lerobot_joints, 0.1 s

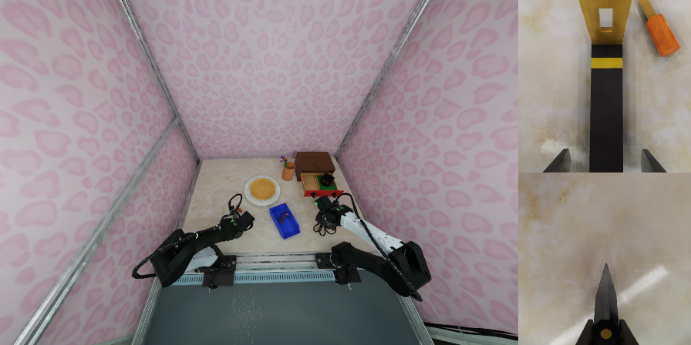R joints 21 60 33 -51 15 56, 184 -283 59, 25 -18 -95, -60 -80 -1, 19. L joints -47 67 23 -31 -28 -60, 190 218 29, 49 16 -86, 30 -95 -1, 48. Camera -134 87 887, 64 -1 -77, -2 -100 -1
{"right_j1.pos": 20.6, "right_j2.pos": 60.4, "right_j3.pos": 32.5, "right_j4.pos": -51.2, "right_j5.pos": 15.4, "right_j6.pos": 56.0, "right_grip.pos": 20, "left_j1.pos": -46.5, "left_j2.pos": 66.8, "left_j3.pos": 23.2, "left_j4.pos": -30.8, "left_j5.pos": -27.8, "left_j6.pos": -59.7, "left_grip.pos": 51}

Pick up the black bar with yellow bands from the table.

{"right_j1.pos": 19.3, "right_j2.pos": 61.6, "right_j3.pos": 38.8, "right_j4.pos": -59.4, "right_j5.pos": 15.2, "right_j6.pos": 52.5, "right_grip.pos": 7, "left_j1.pos": -44.8, "left_j2.pos": 68.4, "left_j3.pos": 22.0, "left_j4.pos": -26.2, "left_j5.pos": -25.9, "left_j6.pos": -57.0, "left_grip.pos": 52}
